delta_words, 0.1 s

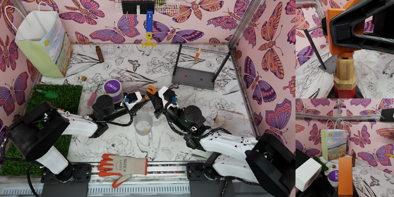R 18 599 349, -74 -13 66, 67 -6 74, 10. L 6 674 363, 90 4 44, 42 23 -88, 20. Camera 849, 1 88 48, 100 -2 0

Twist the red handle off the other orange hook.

R left 3 up 2 near 8 tipaway 2 ccw 12 tipright 2 close 10 L left 2 up 2 near 6 tipnear 1 cw 11 tipleft 3 close 20
